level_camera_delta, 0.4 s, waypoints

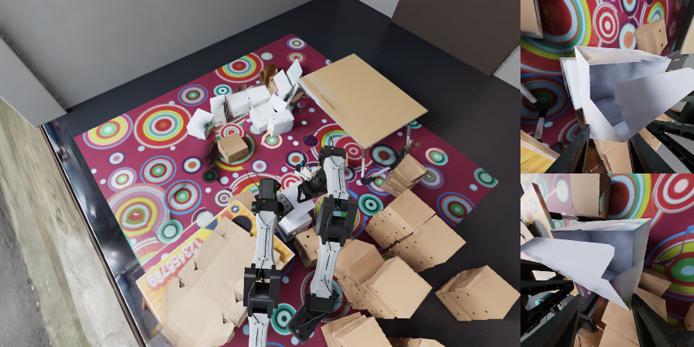R 181 977 467, -37 91 -20, 78 42 47, 66. L 104 989 421, 49 82 30, 69 -57 45, 49. Camera 1260, 0 86 51, 100 0 0

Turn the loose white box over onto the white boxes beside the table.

R498506492495499500499 L507495500500501496499
